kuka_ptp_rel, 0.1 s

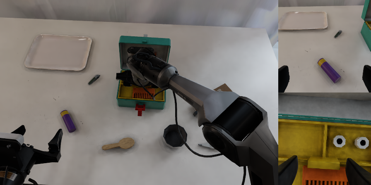R joints 36 128 -105 -14 57 51, 399 17 80, 33 0 -95, -2 -100 -1, 67. L joints 0 3 -1 -17 27 15, 175 288 153, 90 -5 -43, -5 -100 0, 100. Camera 6 10 693, 50 2 -87, 5 -100 1

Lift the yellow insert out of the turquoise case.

R: PTP_REL {A1 0.01, A2 -0.09, A3 0.12, A4 0.01, A5 -0.03, A6 0.02}
R: GRIP(67.9)
